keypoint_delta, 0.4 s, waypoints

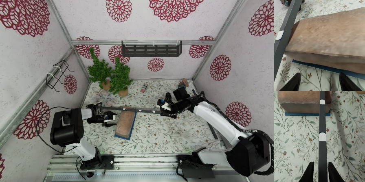R 174 626 321, -57 81 12, 21 1 98, 28. L -169 744 325, 84 51 19, 4 30 -95, 71. Camera 795, 0 77 63, 100 0 0

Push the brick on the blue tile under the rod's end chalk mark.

R494487503514506530502506474 L511496504497498492507502484
